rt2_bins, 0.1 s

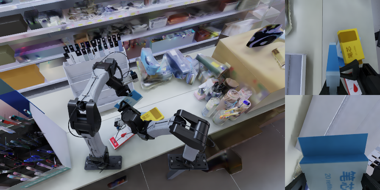R 287 101 136, 91 33 -27, 5 55 83, 86. L 326 80 194, -2 -59 -81, -91 -32 26, 10. Camera -154 2 886, 56 1 -83, -1 -100 -2

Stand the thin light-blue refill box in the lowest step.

0 128 128 128 128 128 128 0 128 128 128 128 128 128 255
